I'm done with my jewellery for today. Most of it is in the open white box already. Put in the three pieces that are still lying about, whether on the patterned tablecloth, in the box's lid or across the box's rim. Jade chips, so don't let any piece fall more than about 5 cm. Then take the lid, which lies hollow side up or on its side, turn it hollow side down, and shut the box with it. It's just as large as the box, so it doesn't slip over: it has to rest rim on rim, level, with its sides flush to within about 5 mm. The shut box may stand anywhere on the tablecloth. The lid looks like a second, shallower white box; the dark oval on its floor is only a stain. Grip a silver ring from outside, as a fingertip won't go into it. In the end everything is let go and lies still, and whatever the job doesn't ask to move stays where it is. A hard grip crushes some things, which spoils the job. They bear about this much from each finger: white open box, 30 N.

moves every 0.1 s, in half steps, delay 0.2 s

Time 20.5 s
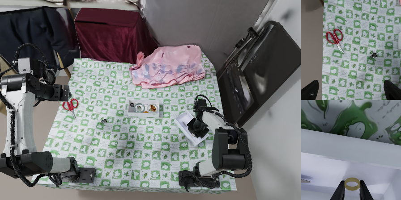C556 R565727345499600502570502429022 L399661362502589545600497500094

R469382514501496499490
R444420512497490500490
R427462508492488499490
R428486515489494499490
R429492528493500498490
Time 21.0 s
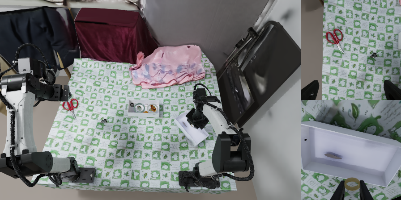C556 R559711352499600506574505433022 L399661362502589545600497500094

R427492535497502500490
R450488525
R450490528500506500490
R444490533501506501490
R426492544
